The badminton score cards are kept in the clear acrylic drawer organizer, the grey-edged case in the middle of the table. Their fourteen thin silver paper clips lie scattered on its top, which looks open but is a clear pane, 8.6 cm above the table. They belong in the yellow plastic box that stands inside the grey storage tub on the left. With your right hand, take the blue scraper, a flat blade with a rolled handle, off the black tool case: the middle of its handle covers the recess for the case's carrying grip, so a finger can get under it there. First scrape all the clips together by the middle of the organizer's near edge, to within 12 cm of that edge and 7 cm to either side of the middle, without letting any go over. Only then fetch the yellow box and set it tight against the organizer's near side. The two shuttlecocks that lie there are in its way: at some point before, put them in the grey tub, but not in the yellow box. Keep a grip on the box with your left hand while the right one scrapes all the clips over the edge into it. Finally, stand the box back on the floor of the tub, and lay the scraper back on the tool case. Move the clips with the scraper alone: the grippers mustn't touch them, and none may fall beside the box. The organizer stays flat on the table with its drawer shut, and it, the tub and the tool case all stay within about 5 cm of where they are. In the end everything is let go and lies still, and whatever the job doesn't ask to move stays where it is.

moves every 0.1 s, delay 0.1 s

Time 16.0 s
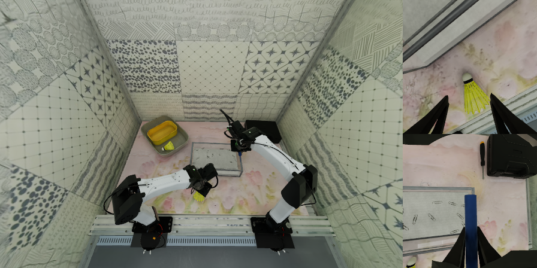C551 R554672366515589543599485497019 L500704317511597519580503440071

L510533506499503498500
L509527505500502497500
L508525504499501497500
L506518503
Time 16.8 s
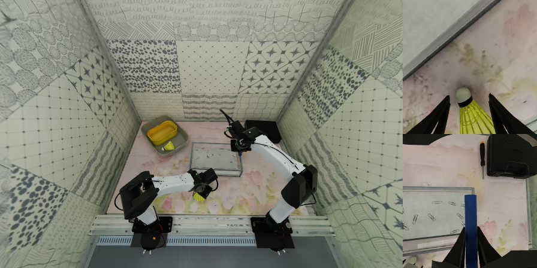C551 R554672366515589543599485497019 L502714319513597521579502439057

L501506499497501500483
L501505500498501500484
L501503500498500500492
L501501500499500500489
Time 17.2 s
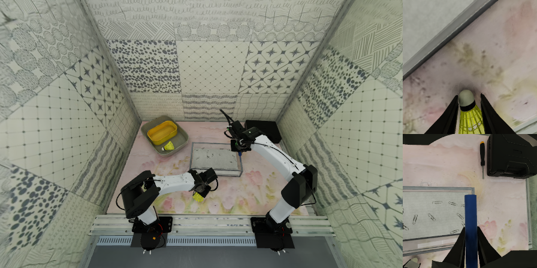C551 R554672366515589543599485497019 L502715319513597519579501438036

L501500500500500500493
L501499500500500500490
L501499501500500500493
L501499501
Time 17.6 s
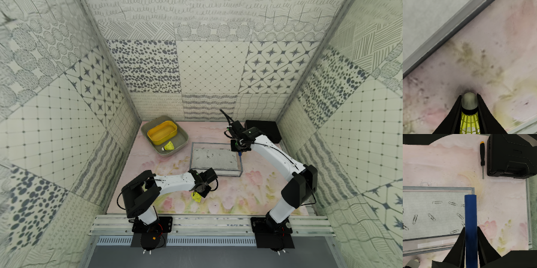C551 R554672366515589543599485497019 L502716318513597518578501438025

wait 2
L501499501500500500507
R500507498 L500483500
R500514495499501500490 L500467500
R499516495498500500490 L493445503
R498512497498500501490 L484429504502501499500
